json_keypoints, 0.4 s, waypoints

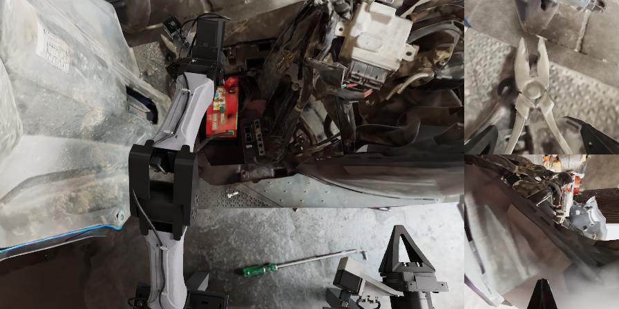R 221 -174 215, 97 10 -20, 21 -7 98, 0. L 591 263 18, 48 42 -77, 68 -74 3, 87. Camera 229 69 785, 17 8 -98, 11 -99 -6
{"right": {"points": [104.4, -187.0, 239.2, 219.2, -173.7, 205.1, 223.4, -175.1, 224.6]}, "left": {"points": [533.4, 212.9, 110.7, 627.7, 223.5, 19.8, 555.2, 302.4, 17.0]}}

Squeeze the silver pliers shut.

{"right": {"points": [104.3, -187.0, 239.3, 219.1, -173.8, 205.4, 223.3, -175.1, 224.9]}, "left": {"points": [534.2, 215.5, 106.7, 627.7, 226.6, 14.9, 554.3, 305.1, 12.6]}}
